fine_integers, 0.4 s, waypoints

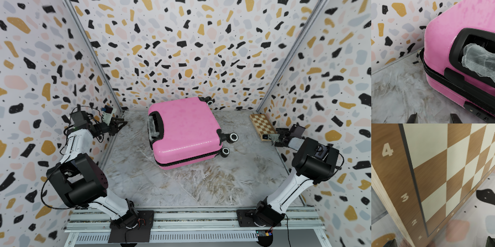R 460 -594 52, 69 -27 -67, 69 -1 72, 78. L 427 395 243, 71 -60 -36, -64 -77 2, 28. Camera -58 62 802, 64 -2 -77, -1 -100 1
46045,-59428,5211,17616,15525,4772,7834,42729,39513,24303,21681,-7666,14818,2757

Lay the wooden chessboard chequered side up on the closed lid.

46615,-60309,2743,17672,15543,4770,7964,42714,39511,24303,21682,-7669,14821,2832
